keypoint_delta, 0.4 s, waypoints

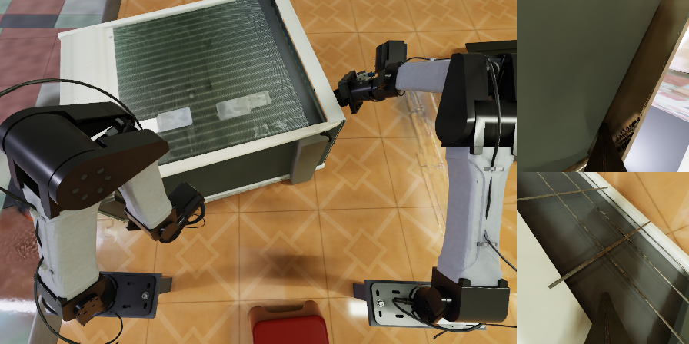R 195 636 480, -73 62 29, 42 74 -53, 0. L -337 624 175, -75 41 53, -33 45 -83, 0. Camera 887, -1 93 36, 100 1 0

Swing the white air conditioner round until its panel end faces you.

R476495495486487485486488486 L490498493490491494490493494
